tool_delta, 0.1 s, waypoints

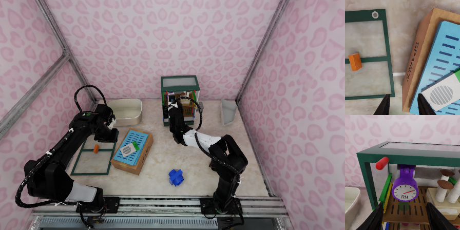R -3 617 612, -10 5 99, 99 -5 10, 61. L -324 722 427, 2 98 18, 100 -1 -5, 39. Camera 880, 0 77 64, 100 0 0

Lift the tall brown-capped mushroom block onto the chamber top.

R510504482499500501501 L502520478502506495501
